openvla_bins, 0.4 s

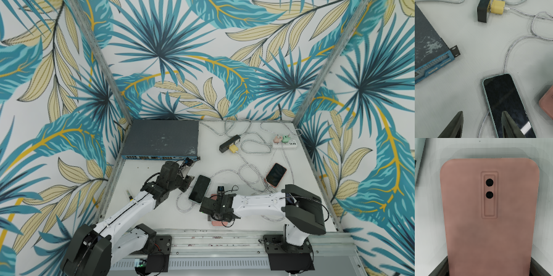R 57 363 829, -7 42 91, 100 2 7, 74. L -88 183 837, 46 -5 89, 79 49 -38, 40. Camera 897, 1 -62 -78

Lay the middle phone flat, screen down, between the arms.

127 128 128 129 127 128 163 128 128 127 128 128 128 108
